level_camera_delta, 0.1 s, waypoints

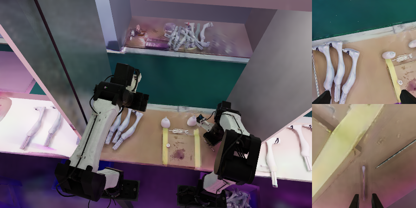R 289 862 377, 0 100 0, 82 1 57, 18. L -67 642 456, 22 85 48, 95 -8 -30, 87. Camera 902, 2 82 57, 100 -3 0

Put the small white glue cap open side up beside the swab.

R479476496499512500501 L513507508510519492498
